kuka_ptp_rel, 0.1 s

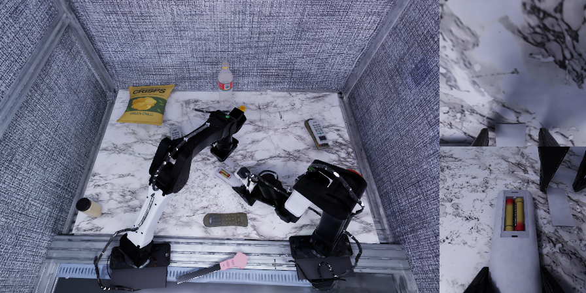R joints 45 104 13 60 -5 -2, 242 -51 14, 56 66 -51, 76 -65 0, 44. L joints -40 141 119 -67 0 -88, 366 -3 21, 1 -1 -100, 74 -67 1, 41. Camera -100 20 882, 51 0 -86, -5 -100 -3

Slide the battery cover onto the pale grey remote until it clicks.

R: GRIP(20.4)
L: PTP_REL {A1 0.02, A2 0.05, A3 0.07, A4 -0.06, A5 0.00, A6 0.02}
L: GRIP(41.9)
